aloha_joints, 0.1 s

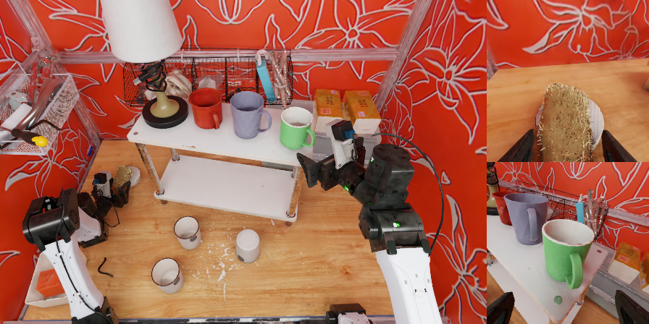R joints 2 55 72 -29 -23 -12, 306 -227 414, 89 42 -18, 45 -88 13, 93. L joints 22 130 48 74 34 6, 492 409 38, 97 -20 -13, -20 -98 0, 65. Camera -126 -55 882, 64 0 -76, -1 -100 -1
[0.391, 2.278, 0.837, 1.289, 0.591, 0.099, 0.69, 0.029, 0.966, 1.264, -0.500, -0.409, -0.203, 0.99]

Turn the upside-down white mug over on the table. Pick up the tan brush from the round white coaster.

[0.386, 2.284, 0.835, 1.288, 0.580, 0.100, 0.70, 0.128, 0.927, 1.312, -0.689, -0.267, -0.437, 0.99]
